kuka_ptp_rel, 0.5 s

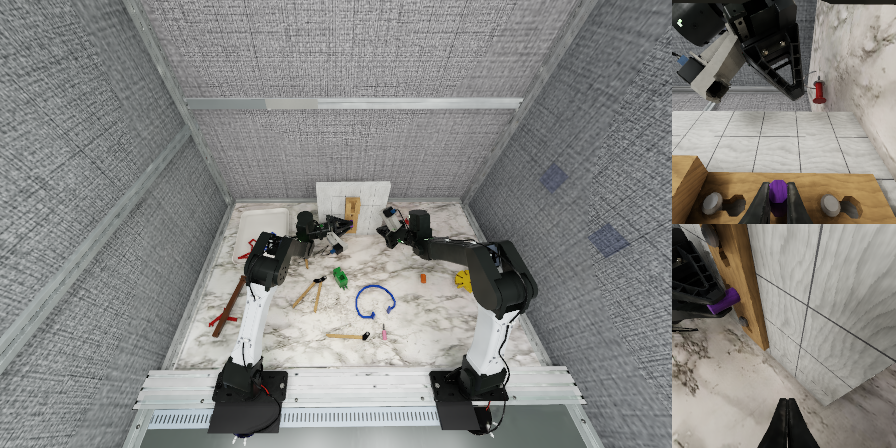R joints 13 117 67 17 -29 -17, 496 -107 93, 61 64 -48, 72 -69 0, 2. L joints -16 145 86 59 60 89, 512 10 108, 24 -97 1, 0 -1 -100, 13. Camera -57 67 796, 64 0 -77, 0 -100 0

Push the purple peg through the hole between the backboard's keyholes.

R: GRIP(1.6)
L: PTP_REL {A1 0.21, A2 0.44, A3 0.67, A4 -0.06, A5 0.30, A6 0.01}
L: GRIP(26.1)
